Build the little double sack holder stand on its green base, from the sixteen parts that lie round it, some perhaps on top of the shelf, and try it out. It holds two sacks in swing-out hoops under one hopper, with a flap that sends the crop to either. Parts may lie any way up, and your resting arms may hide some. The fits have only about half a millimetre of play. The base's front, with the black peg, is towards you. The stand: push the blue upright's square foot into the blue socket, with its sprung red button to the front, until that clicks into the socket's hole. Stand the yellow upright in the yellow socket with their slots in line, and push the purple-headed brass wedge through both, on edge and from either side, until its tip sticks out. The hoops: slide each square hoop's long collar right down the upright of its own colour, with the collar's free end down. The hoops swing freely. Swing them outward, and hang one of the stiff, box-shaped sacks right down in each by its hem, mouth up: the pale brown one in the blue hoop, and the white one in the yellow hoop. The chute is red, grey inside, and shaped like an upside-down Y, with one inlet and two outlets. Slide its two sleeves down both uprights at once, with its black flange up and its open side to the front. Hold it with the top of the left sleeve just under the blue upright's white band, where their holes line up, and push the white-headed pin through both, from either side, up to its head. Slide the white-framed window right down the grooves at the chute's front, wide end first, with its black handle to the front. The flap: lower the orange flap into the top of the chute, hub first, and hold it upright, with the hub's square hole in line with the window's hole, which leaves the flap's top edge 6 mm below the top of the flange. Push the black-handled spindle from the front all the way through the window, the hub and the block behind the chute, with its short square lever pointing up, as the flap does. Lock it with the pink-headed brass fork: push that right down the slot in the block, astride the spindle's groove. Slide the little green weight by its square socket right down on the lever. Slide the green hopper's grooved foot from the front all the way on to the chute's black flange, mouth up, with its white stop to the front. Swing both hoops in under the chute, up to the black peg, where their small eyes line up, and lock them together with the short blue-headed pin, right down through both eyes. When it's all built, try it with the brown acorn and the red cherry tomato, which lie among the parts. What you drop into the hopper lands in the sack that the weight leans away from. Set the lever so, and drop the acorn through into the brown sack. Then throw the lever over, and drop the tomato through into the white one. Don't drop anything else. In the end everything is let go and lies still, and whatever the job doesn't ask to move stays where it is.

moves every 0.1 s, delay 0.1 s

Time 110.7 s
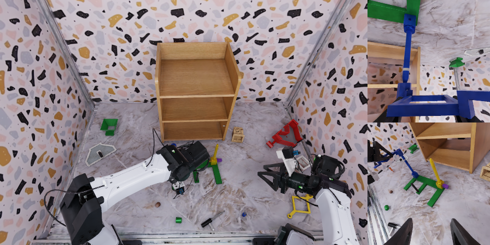C551 R573677337425540553566536566049 L487680350474571566407501462062

L503515500499501499490
L503519500
L503521500
L503522501
L504522502
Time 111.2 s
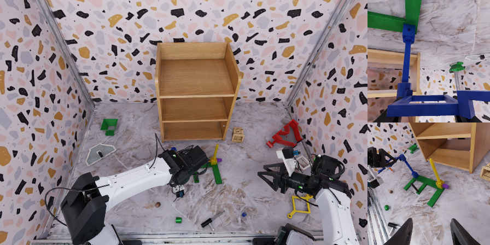C551 R573677337425540553566536566049 L487687350474571565407501462062

L504522502
L504522501
L503522501
L503523501
L504523501
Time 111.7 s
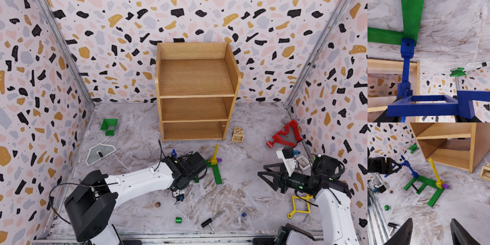C551 R573677337425540553566536566049 L487696350474571565407501462062

L504523502501501498490
L503522501
L502521500500501499490
L503516501501501499490
L503512502501500500490
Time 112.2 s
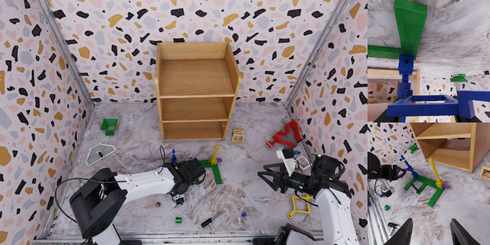C551 R573677337425540553566536566049 L487705350475571565407502462062

L501508501
L500506500500500501490
L500503500
hold
hold
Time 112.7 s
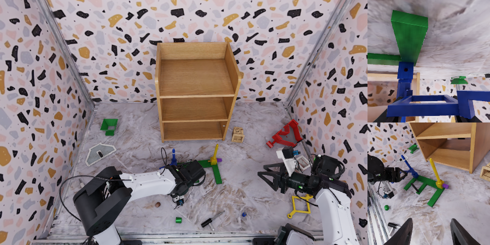C551 R573677337425540553566536566049 L487708350474571566407502462062

hold
hold
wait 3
L500501498
L500501498499500500523
L499501498499500500523
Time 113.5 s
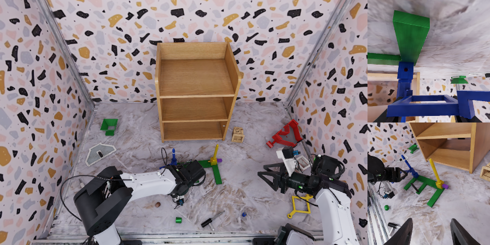C551 R573677337425540553566536566049 L487708350474571566408501462064

L499501499500500500516
hold
L500497500
L501497501
R506507501497504496535 L502489497501499499500
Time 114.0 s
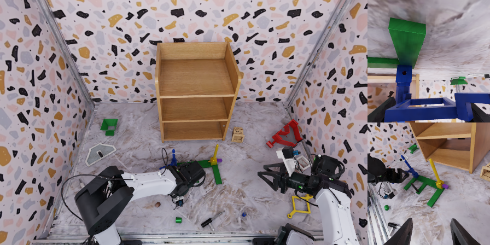C551 R573677337425540553566536566049 L486709350474571565407500462083

R512514501493508492535 L504481493502498498500
R526525501489514486519 L507478487501498497500
R538534500486520482500 L509475484500498495500
R551541495483525479500 L504476485498495492500
R558545488480528477500 L499478487497493489500
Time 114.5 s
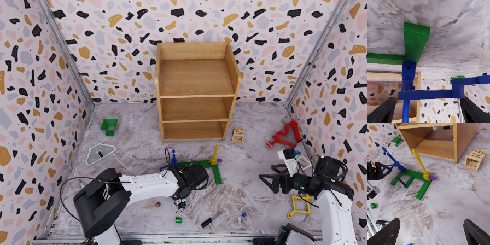C551 R581683338439553559579530554083 L489706346475572565408502462083

R561547478477530476500 L497481489495489484500
R562547471475530476500 L498483490494487480500
R561544462474530476500 L497484491492484476500
R561541455472531477500 L495484491491482474500
R558536454474530478500 L495482489490479470500
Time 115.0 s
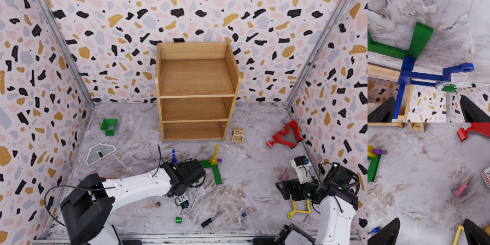C551 R604697331482580558598511515083 L487701342481580556415516449083

R556532455476529479500 L496480487488477468500
R545530466482522484500 L497477484487474465500
R536528477489516487500 L498474481486473463500
R519525486493509493500 L497476476484472462500
R507522491495505498500 L497478473482471462500
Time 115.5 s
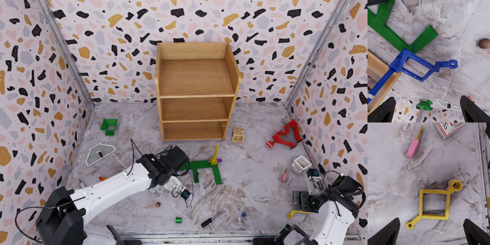C551 R621707319514591539599490486083 L483694338499591542445535424083

R502514495497503500500 L500479480483472461500
R502510497498502500500 L502482486484473460500
R501507497 L500487491484473460500
R501507497 L499489495484473460500
R500507497 L500488499485473459500
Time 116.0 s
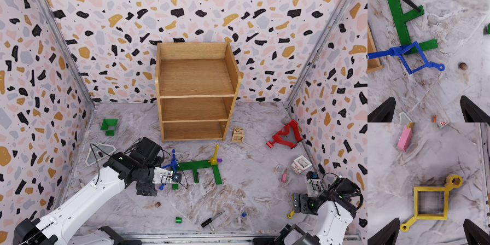C551 R622710318515592536598490485083 L477688333526591531496533406083

R500507497 L501486502487474459500
R500506497 L501483502489475458500
R500503499 L500479503491476457500
L499474504493477456500
L497470505494478455500
